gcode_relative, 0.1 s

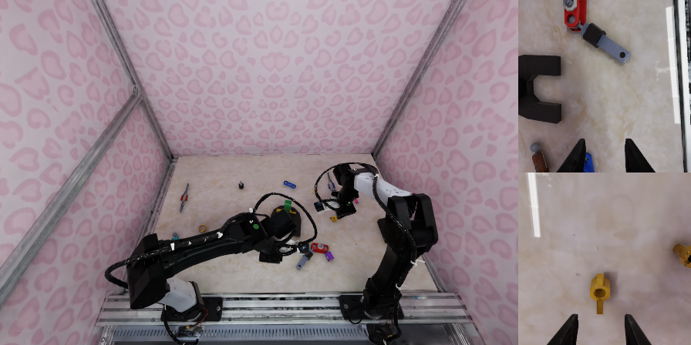R 337 -262 61, 1 0 -100, 99 13 1, 39. L 150 10 137, 16 -32 -94, -97 13 -21, 35. Camera -133 67 872, 66 0 -75, -1 -100 -1

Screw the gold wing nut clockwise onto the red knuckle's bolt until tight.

T1 G91 G1 X0.0 Y0.0 Z0.0 A0.0 B0.0 C0.0 S39.1
T2 G91 G1 X0.0 Y0.0 Z0.0 A0.0 B0.0 C0.0 S35.2
